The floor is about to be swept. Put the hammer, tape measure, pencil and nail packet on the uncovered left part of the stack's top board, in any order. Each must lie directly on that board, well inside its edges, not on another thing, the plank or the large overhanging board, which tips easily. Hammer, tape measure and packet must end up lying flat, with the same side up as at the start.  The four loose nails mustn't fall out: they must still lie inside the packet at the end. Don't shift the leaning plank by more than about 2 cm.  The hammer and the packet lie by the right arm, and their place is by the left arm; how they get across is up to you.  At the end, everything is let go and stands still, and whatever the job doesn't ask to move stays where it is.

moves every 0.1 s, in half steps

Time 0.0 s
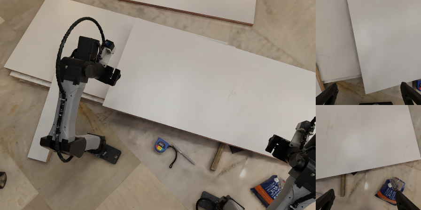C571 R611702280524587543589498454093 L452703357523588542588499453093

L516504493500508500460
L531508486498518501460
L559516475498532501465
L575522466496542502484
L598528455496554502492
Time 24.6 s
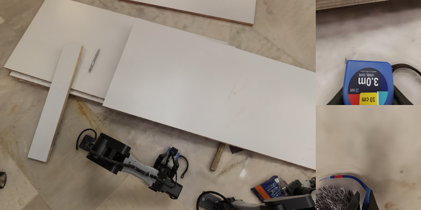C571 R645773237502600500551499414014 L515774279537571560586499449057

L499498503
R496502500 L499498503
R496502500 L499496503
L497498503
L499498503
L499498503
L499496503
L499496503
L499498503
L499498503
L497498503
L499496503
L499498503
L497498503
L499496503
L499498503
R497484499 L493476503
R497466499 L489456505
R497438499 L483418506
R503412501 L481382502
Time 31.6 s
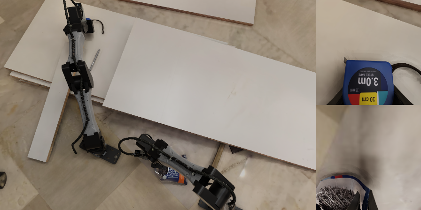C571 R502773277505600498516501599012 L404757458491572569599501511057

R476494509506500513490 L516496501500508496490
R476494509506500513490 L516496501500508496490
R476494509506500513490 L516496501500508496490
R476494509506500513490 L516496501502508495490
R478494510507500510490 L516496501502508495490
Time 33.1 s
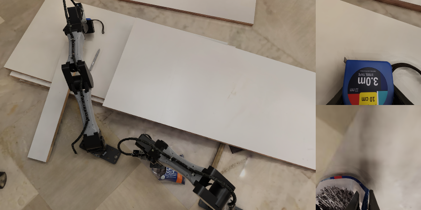C571 R499773277499600500515501599023 L404758457493572569599500510067

R496492506504500500516 L513496500501504497518
R501490502 L510490507504504498500
R504490500 L510488508505504498500
R504490500 L510488508505504498500
R504478500 L510472498505504498500
R504466500 L512454488505504498500
R504446500 L515422471505504498500
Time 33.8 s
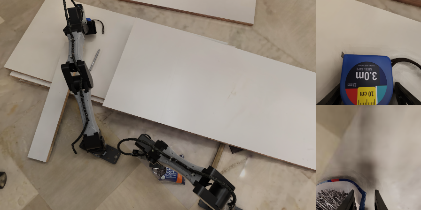C571 R499774278499600501515499599031 L404759456493573568600501509076

R503426501 L517392455505502498500
R501406502 L518346443510502498500
R504394500 L517308437515502500500
R514386496500504500500 L532294420518506501500
R523386494500508500500 L547306401515510500500
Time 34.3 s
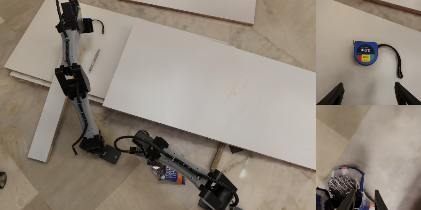C571 R497762279498600502515499599031 L407740444494575566600500509076

R543398494499520503500 L575356380510520498500
R557410496500530504500 L596398373508526499500
R570430499500542509500 L623440369504534498460
R575448501501550511500 L633454378506538499460
R578470497499554512517 L633454382510540498476
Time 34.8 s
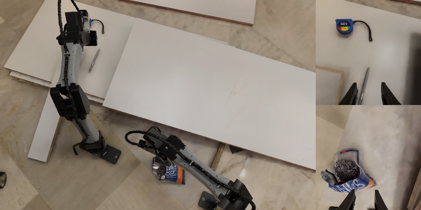C571 R507749280494600505535497594035 L425726412505579562600500493036

R572480500502556514517 L627454383513540499495
R568482504506556517509 L625450384514538498500
R563480509511558519500 L624452382514538496500
R559480513514558520500 L625458379512540497500
R557482514515558519500 L624466376507540497500
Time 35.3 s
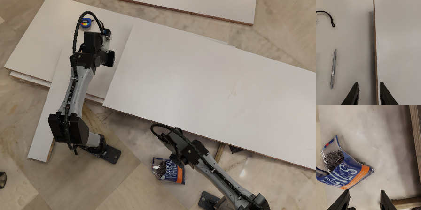C571 R522749280490599512565498576048 L450723386521578559595500467032

R557486514515558518500 L623472374505540498500
R557488514516558517500 L620476373504540498500
R559490513519558513500 L616478373502540499500
R560492512521558512500 L613480372502538499500
R560494512522560510500 L611482372500540500500
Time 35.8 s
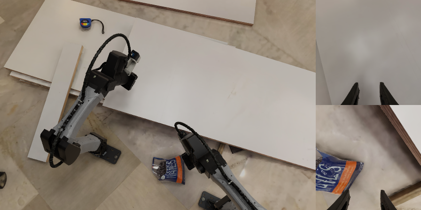C571 R534751279488597523587499549048 L477721358538580547577500437032

R563496513522560510500 L607486374500540500500
R562498511523562507500 L602488372500546500500
R563500509525562506500 L597488370500548500500
R562500507526562504500 L574488359500554500500
R564502506526562504500 L556490349500558500500
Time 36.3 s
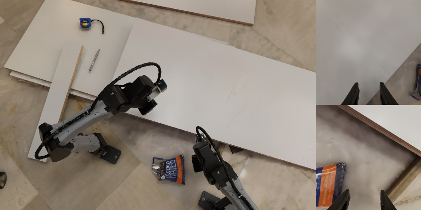C571 R546755277495593536599499516048 L497723329548584526546500411032

R563504504527562501500 L518494342500560500500
R564506501526564499500 L489500336499562498500
R562506500525562497500 L457512339500560500500
R560504501525560497500 L444520343500558500500
R555502501524554496500 L448546361498550501500
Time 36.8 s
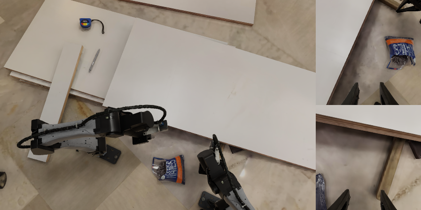C571 R556760274511589544598498481048 L492727295550586502503501400032

R549498502524548496500 L458566379500542500500
R544494504522542495500 L480590412499528498500
R539494504520538495500 L503598435499516492500
R533490505517532494500 L527588463497504484500
R528490505515526495500 L543574478497498479500
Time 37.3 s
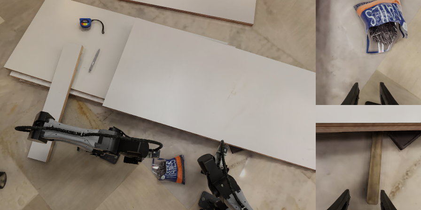C571 R562763272522586546592498461048 L483752280540592493482501402032

R521486508514518496500 L552544485495496474500
R517484508512512497500 L553528487495496474500
R513482509510508498500 L547502487494496477500
R510482508509506496500 L539488489495498478500
R510484508509506496500 L533480491495498480500
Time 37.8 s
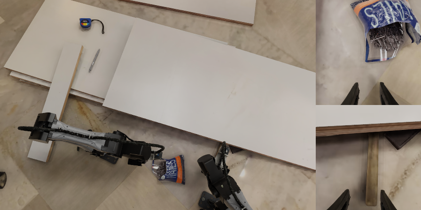C571 R563763272524585547590499457048 L487759279544590493483501401032

R512484508507506497500 L525482493497498484500
R510484507507506497500 L521484493496498486500
R510484507507506497500 L519484494497498488500
R510484507507506497500 L517484494497498488500
R511484506506504495500 L517484494497498488500
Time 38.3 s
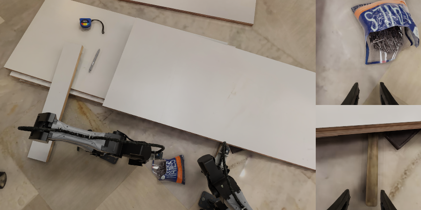C571 R563763272524585548590499456048 L488759278545589493483501401032

R511484506506504495500 L517484494497498488500
R511484506506504495500 L517484494497498488500
R511484506506504495500 L517484494497498488500
R511484506506504495500 L515486493498498490500
R511484506506504495500 L511488495499498492500
R509486505505504496500 L506492499
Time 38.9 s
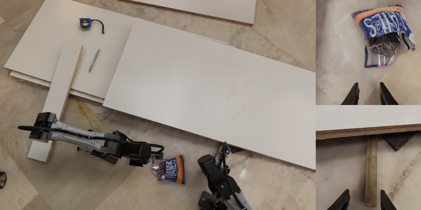C571 R564763273525584549590499456048 L489758278548587492483500401032

R506488504 L504494500
R503492503 L503496501
R502492504 L503496501
R501492502 L503496501
R501492502 L503496501
R501492502 L503496501
R501492502 L503496501
R501492502 L503496501
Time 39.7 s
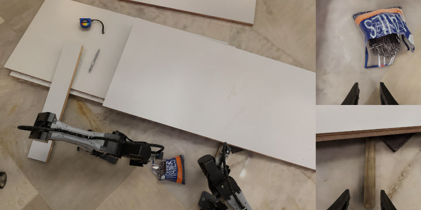C571 R565762273526583549589498455048 L490757278549587492484500401032

R501492502
R499492503
R499494503
R499496503
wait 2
R509506516495500504500 L509514500
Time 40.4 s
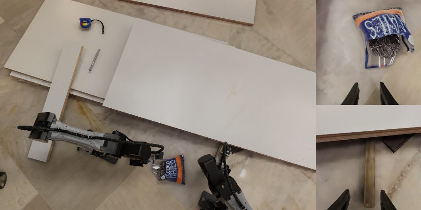C571 R565762273527583549589498455048 L490757278550586492484501401032

R520514528488500508500 L520530500
R528526547482498513500 L526548499
R521534561475488518500 L531560501
R508542560482482519500 L536554501499502498500
R496544559492478517500 L539546500498504496500
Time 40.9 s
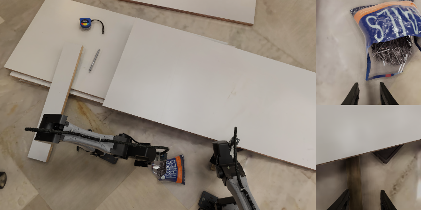C571 R575768279527591532585493448048 L494767278547588494485501401032

R484538547502478514500 L536534497498506495500
R482532537505484511500 L529526496498506495500
R486530526506488508500 L522522495498506495500
R490532518503490507500 L517524494
R491528509501492508500 L511520495497504499494
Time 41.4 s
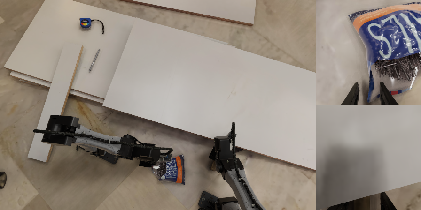C571 R574773285523591535588496453048 L499771278550586494484502401032

R491520504501494506500 L505514496498504501494
R487514501502494505500 L501508497
R488514499501494506500 L497508497
R489514496498494505500 L495510498
R491514495498494505500 L495510498
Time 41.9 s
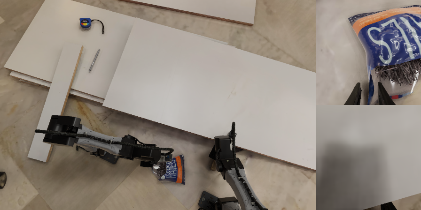C571 R574774286522591536588497453048 L500772278551586493484502401027

R489514494498494505500 L495510498500504504493
R489514494498494505500 L495510498498504505493
R489514494498494505500 L495510498
R489514496498494505500 L495510498
R491514495498494505500 L495510498
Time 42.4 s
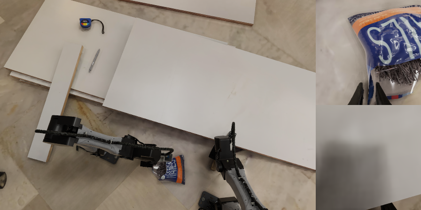C571 R574774286522591536589497454048 L500772278551586493484501401020

R491512495498496505500 L495510498
R491510495498496505460 L495508498499504503493
R491510495498496505460 L495506498499502503493
R493510494500496504473 L496506500
R493510494500496504480 L494506501
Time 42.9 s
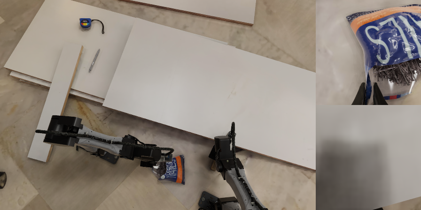C571 R574774286521591536589497454022 L500772277550586492484501401013

R493510494498496505480 L494506501
R493510494498496505480 L494508501
R493510494 L494508501501502502495
R493510494 L494508501501502502495
R493510494 L494508501
R493510494 L494508501
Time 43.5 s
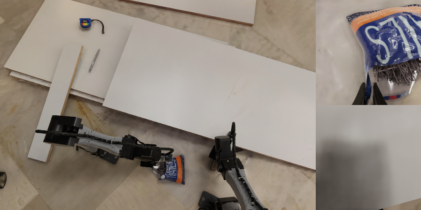C571 R574774286521591537589498455022 L500772277551586492484500401013

R493510494 L494508501
R493510494 L494506501501502502488
R495510494 L494506501
R493510494 L494506501
R493510494 L494506501
R495510494 L494506501
R493510494 L494506501
R493510494 L494506501
R493510494 L495506502
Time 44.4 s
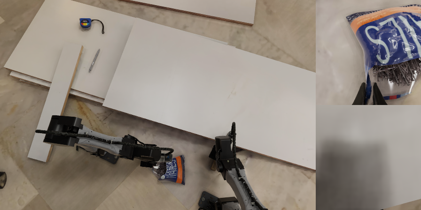C571 R574774286521591537589498455022 L500772277551586492483501401012

R493510494 L495506502
R495510494 L495506502
R495510494 L494506501
R495510494 L494506501
R494510492 L495506502
R494510492 L493506503
R494508492 L492506501
R494510492 L493506503
R494508492 L493506503
R494510492 L494506501
R485506481499500507490 L494486501
R474502468501502513490 L495464502
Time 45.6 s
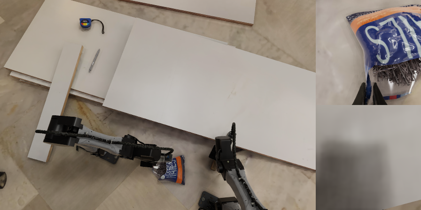C571 R574774286520590538589500455022 L500772277551586491483500402012

R461498454505504520490 L495428502
R453494445504506524490 L500392500
R452492443505510526490 L513350499
R453488445506512528490 L523320496498498490490
R454484448509514529490 L520310500498496490490
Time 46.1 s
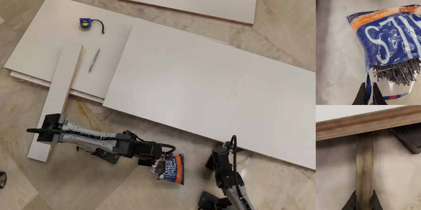C571 R566773276508590543588514454022 L499753277547588492481501402012

R453482449509516529490 L508314503497496493490
R451482454508514527490 L496326530498488496490
R450480457507514525490 L491332552498480496490
R448478464505512522490 L489362597499464498490
R445478470505510520490 L489392626497456499490
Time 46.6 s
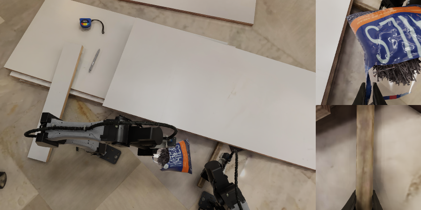C571 R556771267498587548582529451022 L500722288549587499495502400012

R447474476503510516490 L488428653497448499490
R454474477500512513490 L489446659497446497490
R453468473497510512490 L488452657498446490490
R451466470495508513490 L485448656500446487490
R451464465492504510490 L469446653503444483490
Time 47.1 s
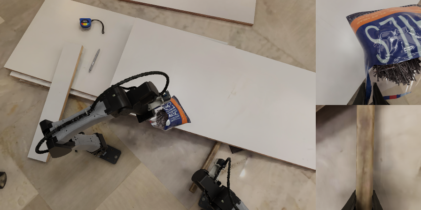C571 R548769261497588548579532447022 L493719324539590518538502407012

R452464462492504510490 L454444651505442482490
R451462461488502508490 L430446640507440481490
R451460461485502507490 L415448631508440483490
R454454466487504501490 L397452617510442482490
R456454467488504499490 L387454609510444484490
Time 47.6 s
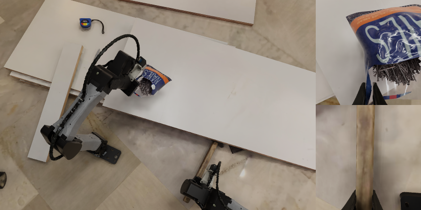C571 R540766251496593535581524446022 L472717351528590534575502434012

R457456464489496494490 L377456598513448485490
R457456464489490490490 L371456589514450487490
R462460469493478485490 L366456583517454488490
R470464472497470479490 L363456580517456490490
R481472482503456477490 L358458574518458492490
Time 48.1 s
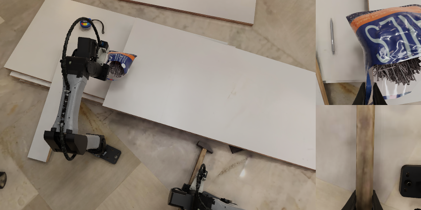C571 R531763241501597522590509457022 L440717366512590541595501469012

R487476491508446474490 L357456572521458493490
R489478509515438480490 L353456569522460495490
R486478526519432485490 L351454568523462496490
R480478549523428492490 L345454566525464497490
R474480564527424496490 L341456561524464500490
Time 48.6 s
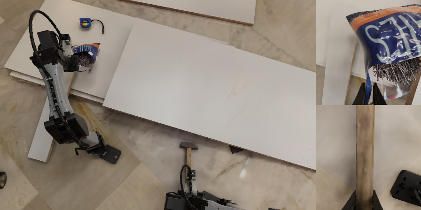C571 R530764240503598521600499493022 L406719374499591542600500501012

R473484576529422502490 L340456558525464502490
R472486579530420504490 L337454557523464503490
R468484578532420507490 L334454556524464504490
R459484578531418510490 L331456553524462504490
R452482577528418514490 L340476553522464505490
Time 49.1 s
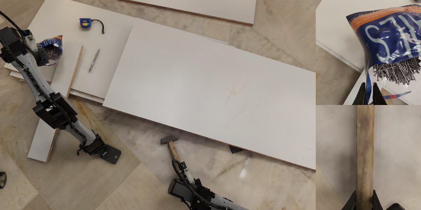C571 R529767250493596525593498535022 L370719381486590542596501528012

R444478576527418516490 L349494555520466504490
R442476570526420519490 L379528562517474503490
R439474565525424521490 L399552568518480505490
R441476560523434522490 L424568570517488508490
R440476556522442523490 L435572574520492511490
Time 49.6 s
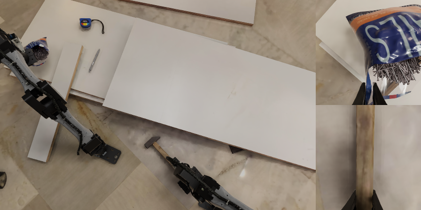C571 R527769258480595522573499569022 L351737389484591539592499540012

R443484548521454521490 L441568573520494511490
R446492540521464521490 L442560570521494512490
R451498533518476520490 L451536562522494514490
R457502526515484519490 L461520551522494514490
R462504522512490517490 L470504540521494512490
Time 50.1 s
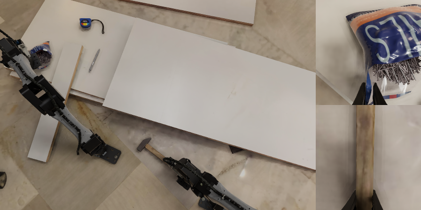C571 R524773262473593523561498579022 L346754395482589542592499540012

R467508519509494516490 L477508530516494510490
R472502515508496512490 L484502523512494508490
R479498512505496511490 L487498515509494505490
R484496509503498507490 L491494509503494503490
R484496507503498507490 L494494505501494502490
